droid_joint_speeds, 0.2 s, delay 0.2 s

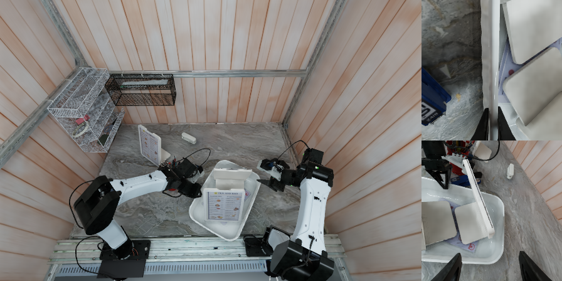R joints -27 62 64 -78 -51 -93, 224 -270 251, 50 63 -60, 87 -41 29, 66. L joints -47 97 59 -29 19 -24, 215 -3 63, 1 -48 -88, -46 -78 43, 10. Camera -119 -61 883, 63 0 -77, -2 -100 -1

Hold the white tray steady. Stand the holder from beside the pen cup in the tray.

[-0.01, 0.00, -0.01, 0.00, 0.00, -0.02, 0.30, 0.00, 0.00, 0.00, 0.00, 0.00, 0.00, 0.96]
